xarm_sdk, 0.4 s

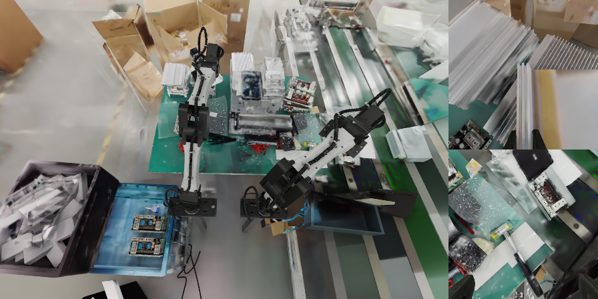R 215 -410 240, 41 -38 -83, -68 -74 0, 94. L 575 155 186, 58 40 -71, 57 -82 1, 14. Camera -185 36 905, 46 -1 -89, 2 -100 2
right.set_servo_cartesian([214.6, -409.6, 239.6, 179.9, -33.8, -42.5])
right.set_gripper_position(849)
left.set_servo_cartesian([574.6, 155.0, 185.6, 179.5, -44.7, 35.0])
left.set_gripper_position(122)

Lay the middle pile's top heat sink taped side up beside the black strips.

right.set_servo_cartesian([214.6, -409.5, 239.6, 179.9, -33.8, -42.5])
right.set_gripper_position(850)
left.set_servo_cartesian([501.2, 165.8, 221.1, 179.1, -45.2, 35.8])
left.set_gripper_position(0)
